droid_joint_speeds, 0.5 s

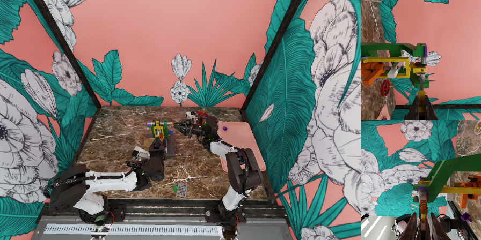R joints 16 98 54 49 -64 95, 366 -45 260, 18 98 4, -1 5 -100, 18. L joints -68 87 44 45 -74 -88, 280 44 261, 99 11 0, 0 0 100, 9. Camera -122 -60 910, 63 -1 -78, 1 -100 2

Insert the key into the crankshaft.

[0.04, 0.02, 0.03, -0.01, 0.04, -0.01, 0.80, 0.00, 0.00, 0.00, 0.00, 0.00, 0.00, 1.00]
